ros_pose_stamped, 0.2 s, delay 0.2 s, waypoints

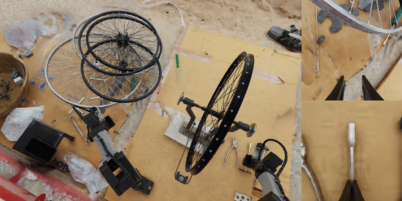R 403 -309 16, 47 3 -88, 7 -100 0, 6. L 198 500 96, 50 24 -83, 80 -50 34, 30. Camera 52 143 1040, 36 19 -91, 47 -88 0
right_pose: {position: {x: 0.4034, y: -0.3089, z: 0.0164}, orientation: {x: -0.970, y: -0.036, z: -0.241, w: 0.007}}
right_gripper: {position: 0.0059}
left_pose: {position: {x: 0.1984, y: 0.4995, z: 0.0958}, orientation: {x: 0.817, y: 0.498, z: 0.290, w: 0.029}}
left_gripper: {position: 0.0304}

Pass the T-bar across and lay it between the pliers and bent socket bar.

right_pose: {position: {x: 0.3971, y: -0.3110, z: 0.0129}, orientation: {x: -0.973, y: -0.033, z: -0.230, w: 0.013}}
right_gripper: {position: 0.0000}
left_pose: {position: {x: 0.1551, y: 0.5281, z: 0.0768}, orientation: {x: 0.824, y: 0.503, z: 0.262, w: 0.001}}
left_gripper: {position: 0.0312}
